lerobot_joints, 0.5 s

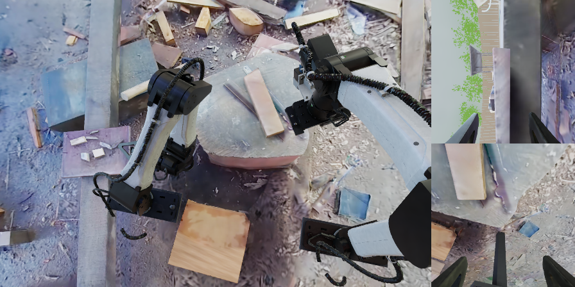R joints 26 101 75 -67 1 -2, 274 -137 352, -5 -4 -100, 48 -88 1, 82. L joints -20 158 37 -33 -79 -65, 146 392 201, 18 98 -9, -1 -9 -100, 55. Camera 56 3 991, 19 13 -97, 19 -98 -10
{"right_j1.pos": 26.3, "right_j2.pos": 101.5, "right_j3.pos": 75.3, "right_j4.pos": -67.2, "right_j5.pos": 0.8, "right_j6.pos": -2.3, "right_grip.pos": 87, "left_j1.pos": -20.3, "left_j2.pos": 157.5, "left_j3.pos": 36.7, "left_j4.pos": -33.0, "left_j5.pos": -78.7, "left_j6.pos": -64.7, "left_grip.pos": 58}

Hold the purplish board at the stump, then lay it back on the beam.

{"right_j1.pos": 26.3, "right_j2.pos": 102.3, "right_j3.pos": 74.7, "right_j4.pos": -66.9, "right_j5.pos": 0.8, "right_j6.pos": -2.2, "right_grip.pos": 87, "left_j1.pos": -37.2, "left_j2.pos": 147.3, "left_j3.pos": 31.4, "left_j4.pos": -32.2, "left_j5.pos": -69.5, "left_j6.pos": -64.4, "left_grip.pos": 59}
